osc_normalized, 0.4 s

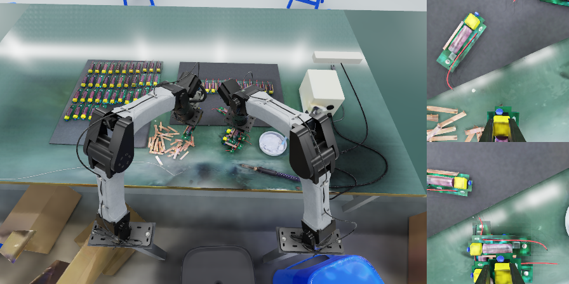R 397 -79 86, 30 -6 -95, -41 -91 -8, 19. L 411 102 90, 29 -15 -95, -41 -91 2, 14. Camera -131 3 836, 52 2 -86, 3 -100 0

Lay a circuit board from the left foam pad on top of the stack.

[-0.001, -0.006, -0.066, -0.019, 0.027, 0.005, 0.85, 0.000, 0.000, 0.000, 0.000, 0.000, 0.000, 1.00]
